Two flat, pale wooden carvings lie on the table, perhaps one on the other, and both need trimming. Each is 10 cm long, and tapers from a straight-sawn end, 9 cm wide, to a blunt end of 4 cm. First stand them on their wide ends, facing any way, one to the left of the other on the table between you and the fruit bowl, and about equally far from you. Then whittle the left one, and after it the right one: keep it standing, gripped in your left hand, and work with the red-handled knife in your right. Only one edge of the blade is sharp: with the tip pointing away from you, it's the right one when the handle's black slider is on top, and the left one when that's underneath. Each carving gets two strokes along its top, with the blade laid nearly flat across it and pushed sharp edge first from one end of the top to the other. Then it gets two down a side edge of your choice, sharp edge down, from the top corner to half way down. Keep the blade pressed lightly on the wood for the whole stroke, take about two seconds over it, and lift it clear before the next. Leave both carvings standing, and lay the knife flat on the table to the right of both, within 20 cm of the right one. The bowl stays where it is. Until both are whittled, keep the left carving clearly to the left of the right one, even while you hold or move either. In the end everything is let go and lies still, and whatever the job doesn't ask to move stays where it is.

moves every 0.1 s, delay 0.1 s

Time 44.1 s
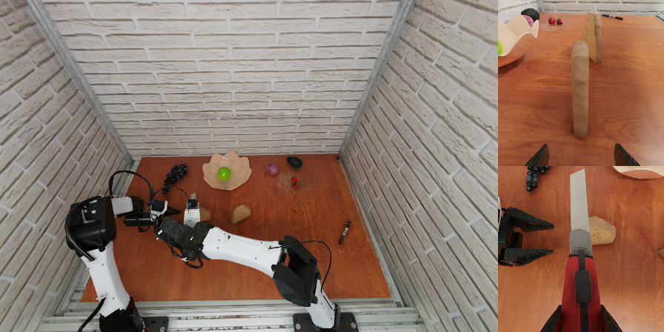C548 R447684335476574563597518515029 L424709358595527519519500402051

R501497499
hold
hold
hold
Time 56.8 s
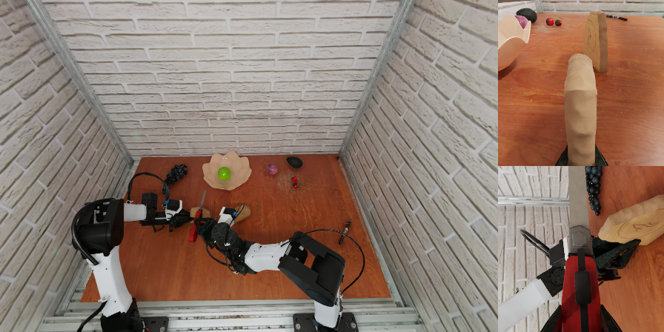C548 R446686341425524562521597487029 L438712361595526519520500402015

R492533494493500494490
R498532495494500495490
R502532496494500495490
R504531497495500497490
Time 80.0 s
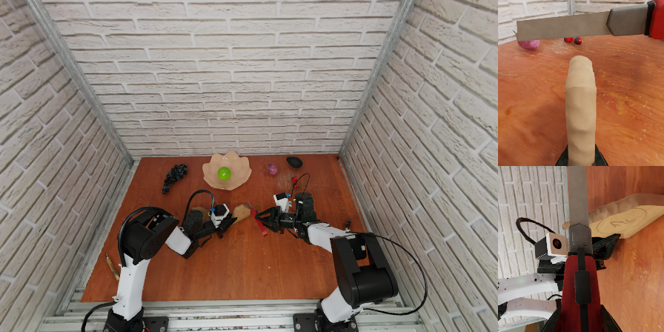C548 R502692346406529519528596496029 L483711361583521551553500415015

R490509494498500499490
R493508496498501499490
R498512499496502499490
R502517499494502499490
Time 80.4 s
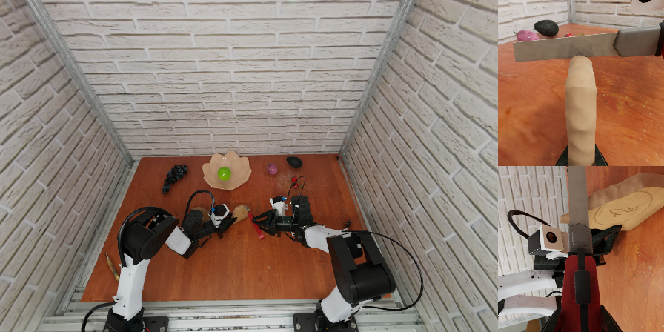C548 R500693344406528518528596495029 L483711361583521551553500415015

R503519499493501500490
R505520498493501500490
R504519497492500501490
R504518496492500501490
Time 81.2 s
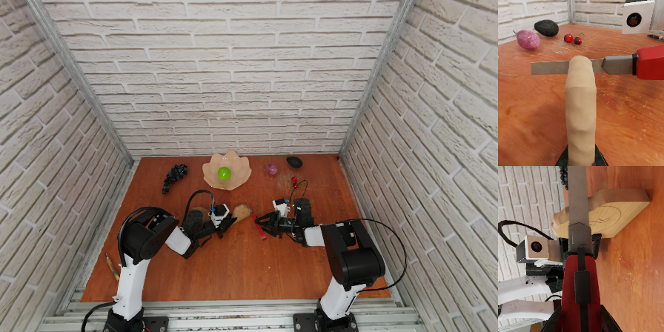C548 R503701347405526519525596491030 L483711361583521551553500415015

R502512495495498503490
R502511496495498503490
R501510495496497503490
R499510494496497503490
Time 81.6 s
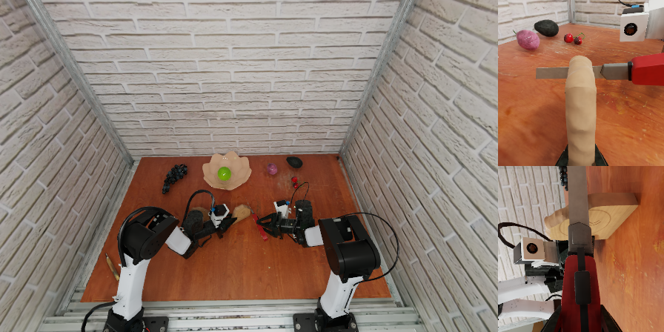C548 R504703347405524519522597491029 L482711361583521551553500415015

R498511494496497503490
R498511494496498503490
R498508496498498503490
R499504499500499502490
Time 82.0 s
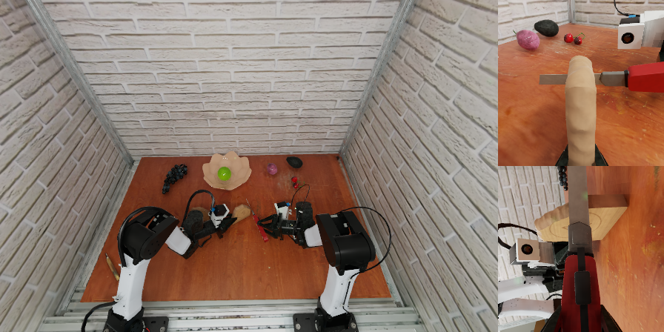C548 R505706347404522519521597490029 L482711361583521551553500415015

R507499505501500501490
R514495510502500500490
R508478507503500497490
R500461505505499494490
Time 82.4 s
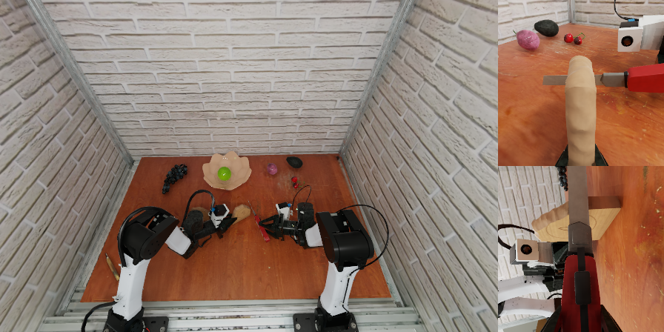C548 R508707349404522519520597488029 L482711361583521551553500415015

R484449495506498492490
R474447491507498490490
R478472491503500491490
R487495496499503493490
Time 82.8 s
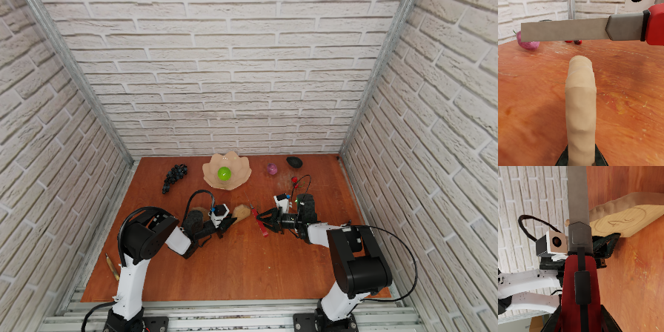C548 R501690345404524516524597499029 L482711361583521551553500415015

R495509501498504495490
R496511502498505496490
R495513498497503497490
R494513496496502497490
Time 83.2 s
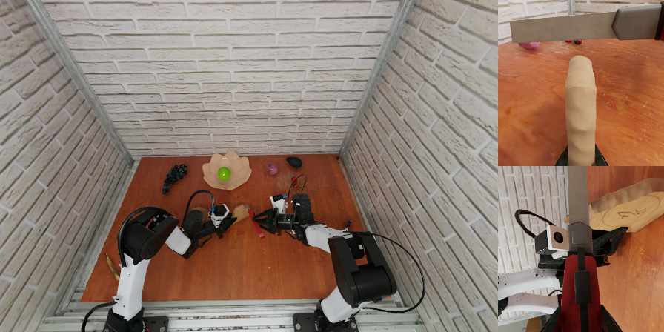C548 R499692343405527516527596496029 L482711361583521551553500415015

R499514499495502498490
R503517502495503498490
R505519502494503499490
R506519501494502500490
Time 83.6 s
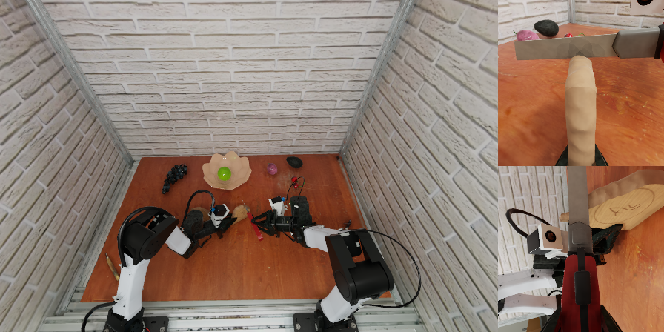C548 R499695344405528517527596495030 L482711361583521551553500415015

R506519499493502500490
R505517498494501501490
R504515498495500502490
R504513498496499502490
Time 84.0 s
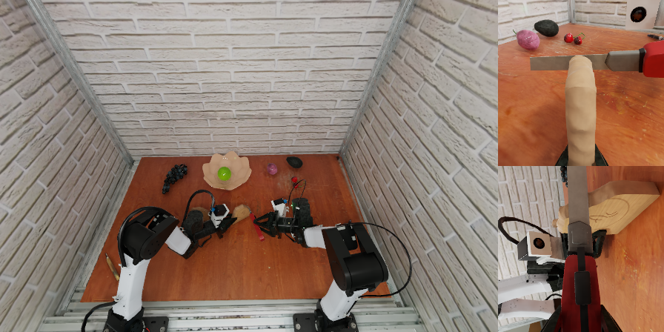C548 R502699345406528519526596491030 L482711361583521551553500415015

R504512498496499502490
R504511498496499503490
R503511498497498503490
R503510498497498503490
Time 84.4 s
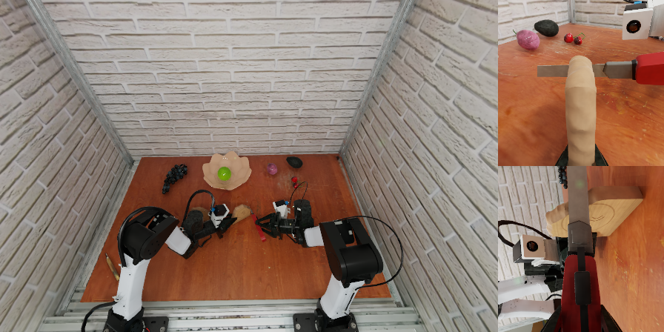C548 R503703346405526518524597490030 L482711361583521551553500415015

R501509497498498503490
R499508496498497504490
R499507496499497504490
R498506496499497504490
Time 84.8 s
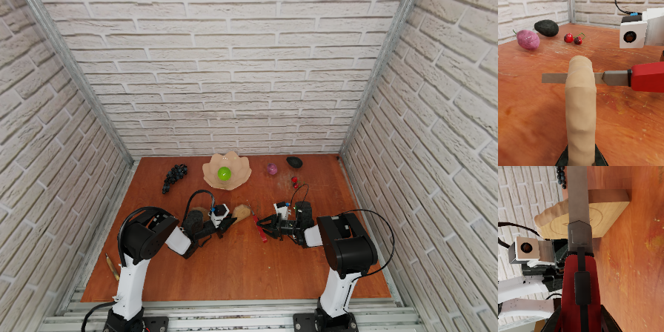C548 R504706347404523518522597489030 L482711361583521551553500415015

R499504498500499503490
R500502501502500502490
R507498507
R513495511502501500490
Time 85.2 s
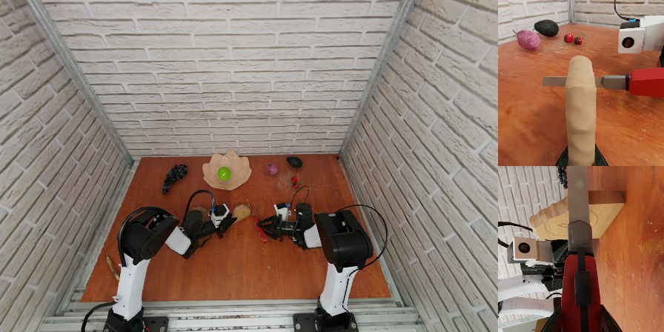C548 R505707347404521518520598490029 L482711361583521551553500415015

R513494512
R511480512504500497490
R507466508504498496490
R504466506504498497490
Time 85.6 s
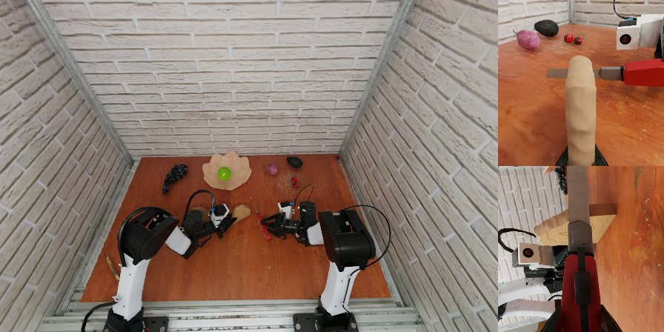C548 R509705350405523519521597489029 L482711361583521551553500415015

R502475503504498498490
R501492499
R500500498
R500497500
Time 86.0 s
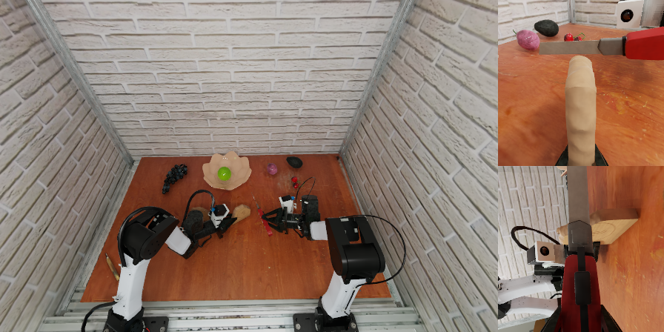C548 R509699350405523519522597491029 L482711361583521551553500415015

R500495502
R500494503
R500494503
R500495502
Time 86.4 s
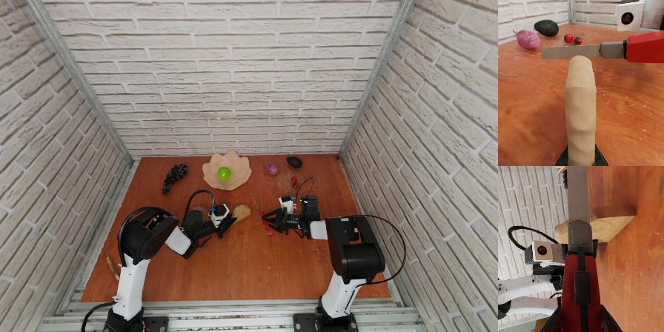C548 R509699350405524518523597491029 L482711361583521551553500415015

R500496501
R500496501
R500497501
R500498501
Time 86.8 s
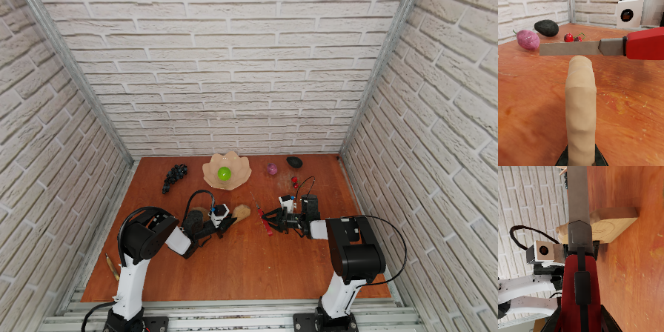C548 R509699350405524518523597492029 L482711361583521551553500415015

hold
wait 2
R507501502503503494490 L500500501500500500536
R513503505505505489490 L500500501500500500536
R519506507508507482490 L500500501500500500527
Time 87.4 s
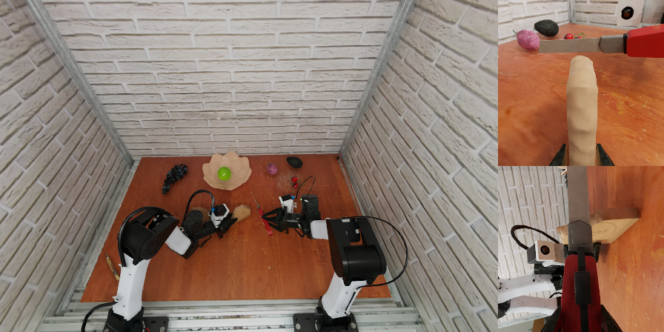C548 R510697351405525520525597495029 L482711361583522551553500415049

R522512509509508476490
R521518507508508473490 L492495496
R520522505507507470490 L484489492
R517524504506505469490 L475483482500498500500
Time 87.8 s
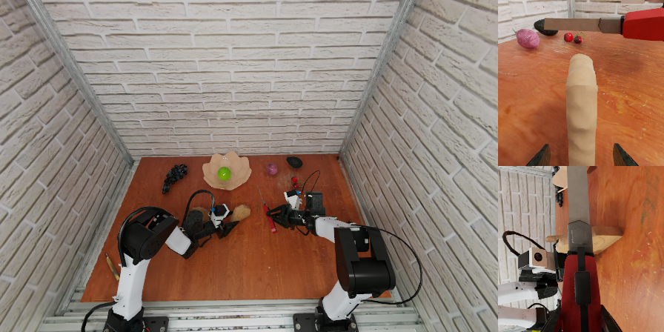C548 R516697354413540530544590504029 L481713360583523551553499415050

R513523503506503468490 L468472480502496500500
R509519501503502476490 L478470486504497499500
R506517499503501477490 L479473485503494499500
R506516500503501476490 L476480481501490501500
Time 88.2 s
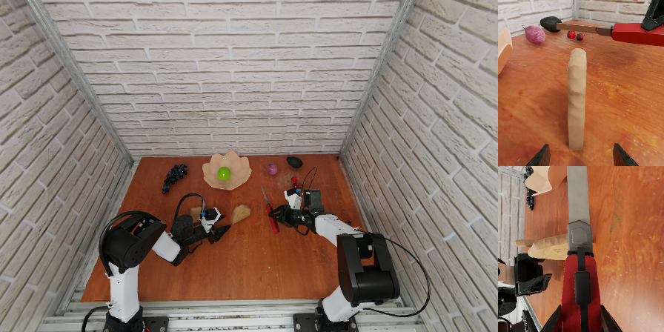C548 R519701355425557534563577509029 L474706354581524554556499417050

R504513501503501478490 L475486481500489502500
R504509502505501477490 L472482483500485501500
R507509502505502475490 L469482485499481501500
R508508502504502478490 L473488485498483501500
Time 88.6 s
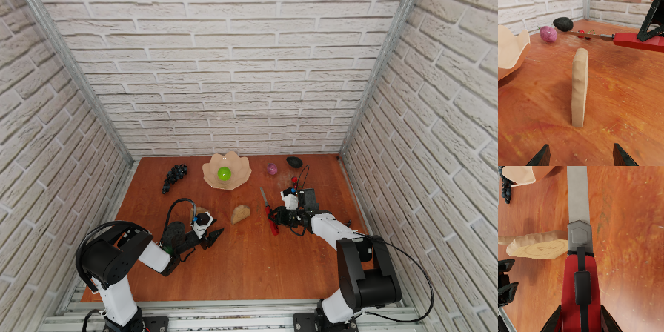C548 R518702354436568536576563514029 L465703346572527563566499425050

R509508503505503477490 L469488489497481502500
R511509504506503474490 L462492493496479503500
R510509503505503478490 L467497494495482503500
R510508504506503477490 L463500499495482503500
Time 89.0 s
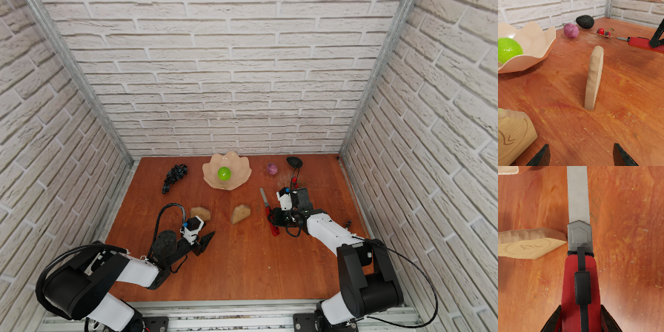C548 R518704354450577539586547519029 L456698342561529574577500437050

R512509505507504476490 L458506504493480504500
R512507506506504479490 L461507503494483503500
R510508506506503478490 L458506506495482503500
R510509507507503477490 L456508508495482503500
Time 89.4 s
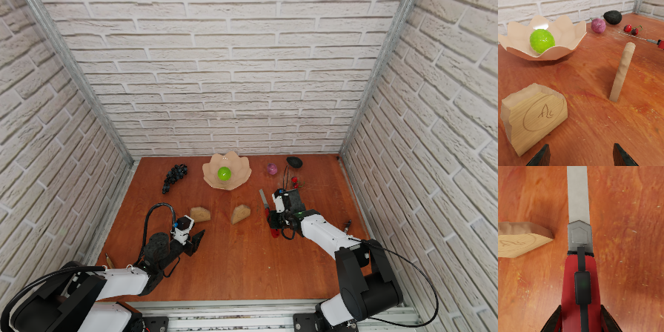C548 R519706354463583543593530521029 L446698343547533582586501450050

R510509507507503478490 L459508508495483503500
R508516505505503480490 L457506508496482503500
R510522506505503482490 L456506508496482503500
R510525506504504484490 L458506508497483503500
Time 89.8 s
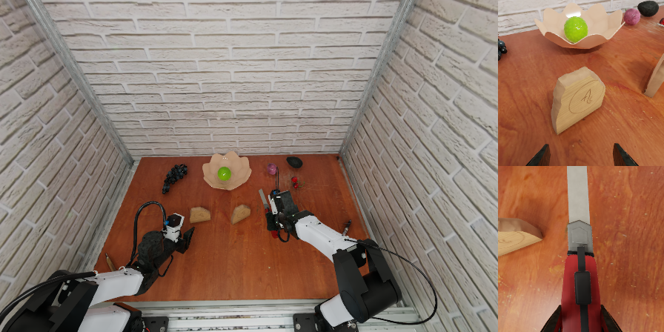C548 R519707355476585547596514523029 L433700346531539587594502465050

R509528505503503488490 L457506509498483502500
R509530503502503490490 L461505509498484502500
R509531501501503492490 L462505509498485502500
R508527500501503493490 L471503507499488502500
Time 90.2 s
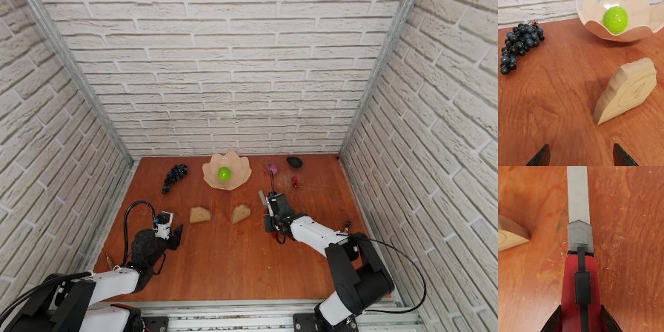C548 R520713356481585549597508524029 L421703348516542589598503481050

R507522500501503495490 L476501508499490501500
R506518501501503495490 L480498508500491501500
R506518500501503495490 L481497509501492501500
R507519499500503495490 L483497508501493501500
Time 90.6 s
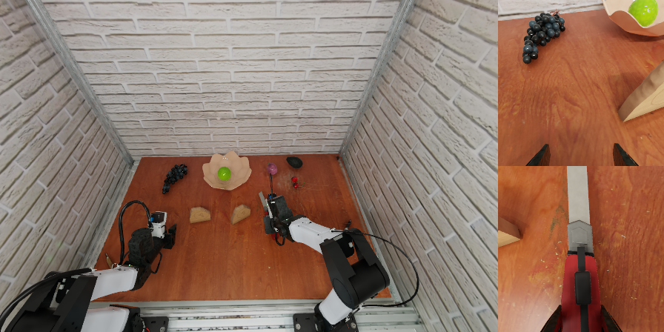C548 R520715356482585550597507524029 L415704349508544589599505489050

R507519497500503495490 L485498507501494500500
R507518497500503495490 L487495507502494500500
R507518497500503495490 L487494507502495500500
R507518497500503495490 L487494508502495500500
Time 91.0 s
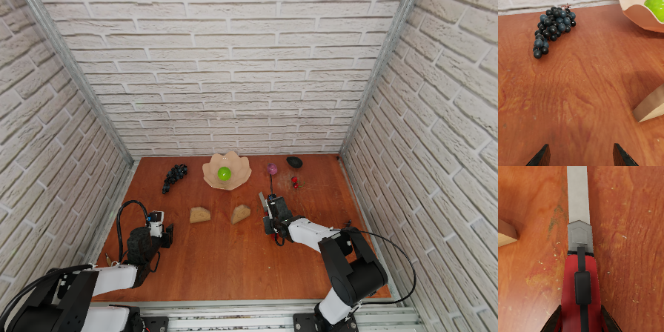C548 R520716357482585550597507524029 L412706350504546589600505493050

R507517497499503495490 L488494508502495500500
R507516496499503495490 L493495506502496500500
R507515497499503495490 L495494504502497500500
R507515497499503495490 L496494504502498500500
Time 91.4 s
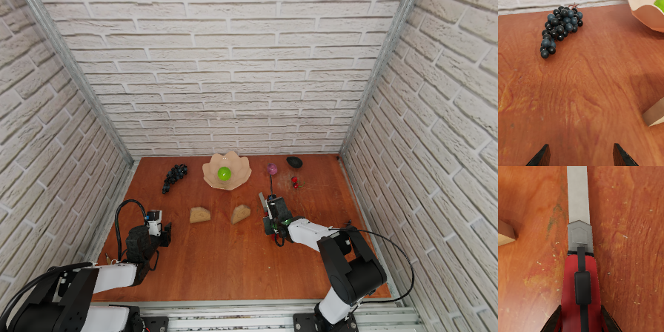C548 R520717357482585550597507524029 L410706351501546589600505496050

R507515497499503495490 L496493504502498500500
R506513496499502496490 L496493504502498500500
R505507497500502497490 L497494503
R502501500 L497496502
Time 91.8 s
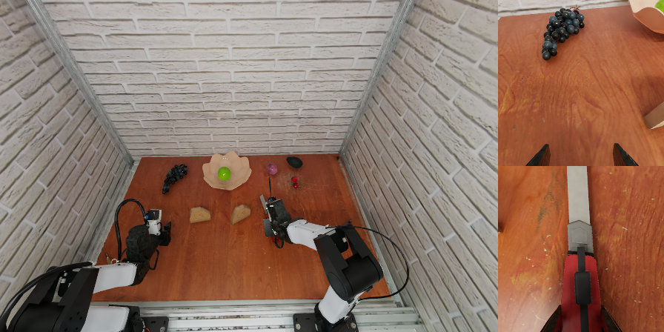C548 R521721355486586549597503523029 L409705351501545589600506497050

R501499502 L498497501
L499497500
L500497500
hold
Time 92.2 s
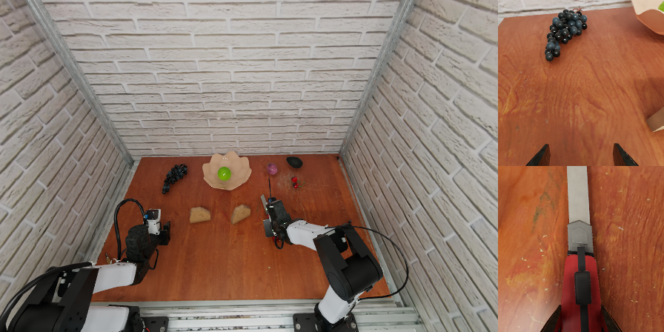C548 R521720356487585551597502522029 L409704352500545589600506498050

hold
hold
hold
R499500500499500501531
R498501500499500501531
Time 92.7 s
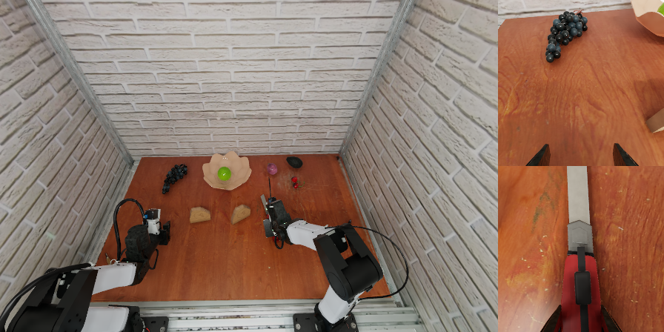C548 R521720356487585551598502522032 L409704351500545589600505498050

R498500500500500500527
R498500500
R499489499
R499477498
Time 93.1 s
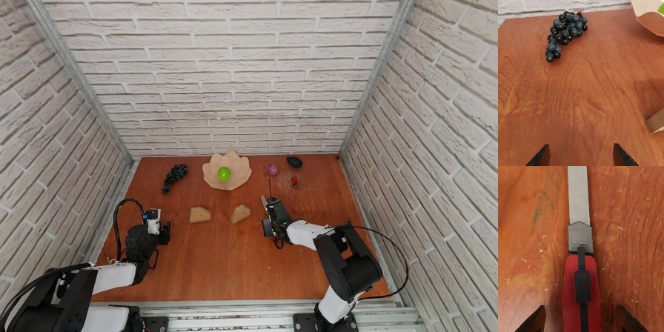C548 R521720356487585550598502521059 L409704351500545589600505498050

R501460492
R501442489
R503436483
R506441476
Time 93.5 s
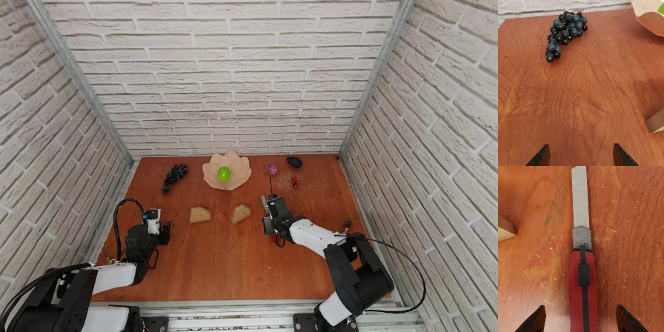C548 R521707354485584553598503522059 L409704351500545589600505498050

R507466478496500498500
R507486483495500497500
R505499489495500497500
R504500492496500498500
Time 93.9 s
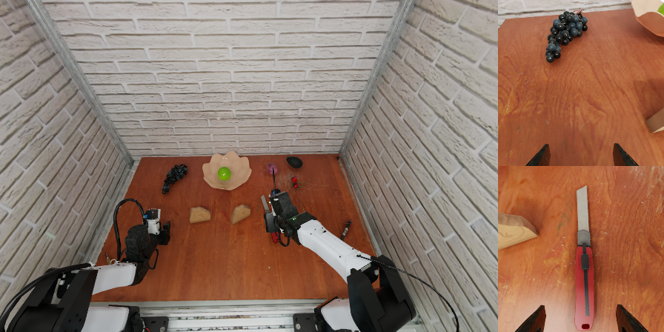C548 R522699350486585551598503522059 L409704351500545589600505498050

R502498495
R501496497
R501495499
R500494501
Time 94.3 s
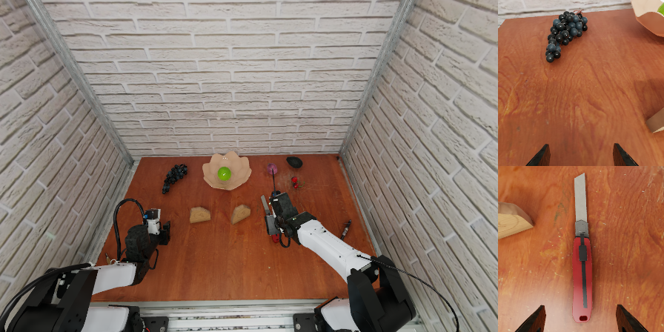C548 R523699348487586549598502522059 L409704351500545589600505498050

R500495501
R500496501
R500497501
R500497501
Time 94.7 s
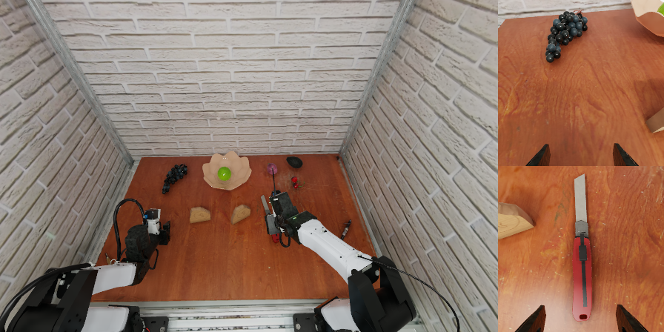C548 R523699348487586549598503522059 L409704351500545589600505498050

hold
hold
hold
hold
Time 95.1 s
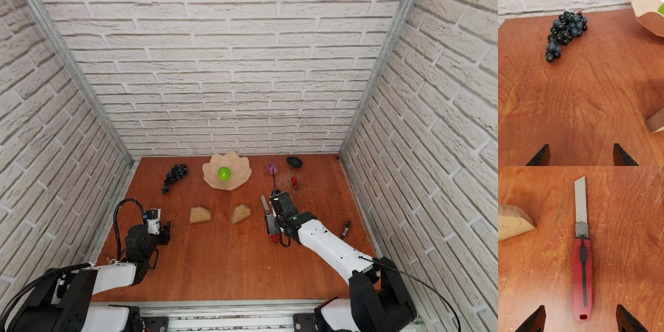C548 R523698349487586550598503522059 L409704351500545589600505498050

hold
hold
hold
hold
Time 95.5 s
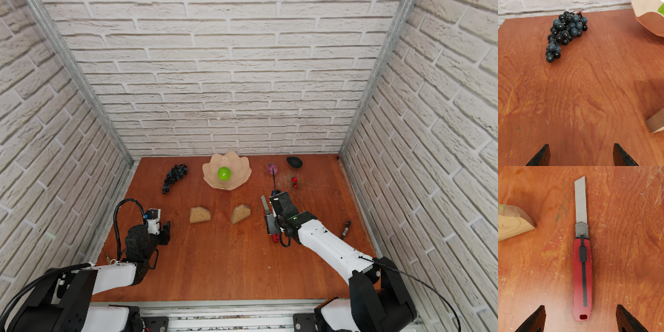C548 R523698349487586550598503522059 L409704351500545589600505498050

hold
hold
hold
hold
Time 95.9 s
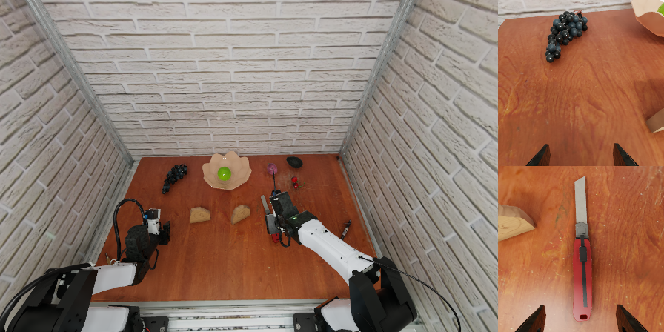C548 R523698349487586550598503522059 L409704351500545589600505498050

hold
hold
hold
hold
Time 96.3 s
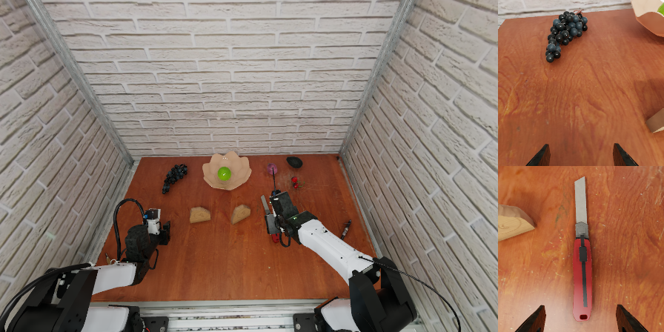C548 R523698349487586550598503522059 L409704351500545589600505498050

done
